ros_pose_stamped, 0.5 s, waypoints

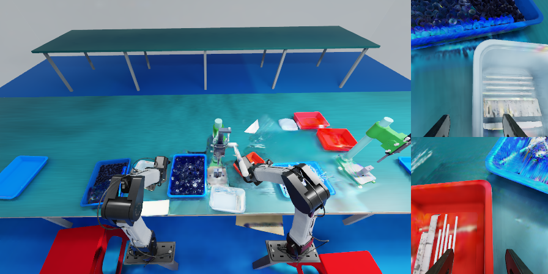R 368 -242 42, 50 -53 -69, -82 -55 -17, 56. L 324 402 51, 26 68 -69, 96 -22 15, 55. Camera -107 59 876, 68 0 -74, -1 -100 -1
right_pose: {position: {x: 0.3684, y: -0.2422, z: 0.0421}, orientation: {x: 0.795, y: -0.461, z: 0.379, w: 0.112}}
right_gripper: {position: 0.0558}
left_pose: {position: {x: 0.3245, y: 0.4016, z: 0.0509}, orientation: {x: -0.699, y: -0.596, z: -0.348, w: 0.187}}
left_gripper: {position: 0.0555}

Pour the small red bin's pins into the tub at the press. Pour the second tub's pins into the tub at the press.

right_pose: {position: {x: 0.3666, y: -0.2434, z: 0.0401}, orientation: {x: 0.795, y: -0.461, z: 0.376, w: 0.115}}
right_gripper: {position: 0.0553}
left_pose: {position: {x: 0.3239, y: 0.4013, z: 0.0500}, orientation: {x: -0.700, y: -0.596, z: -0.346, w: 0.186}}
left_gripper: {position: 0.0552}
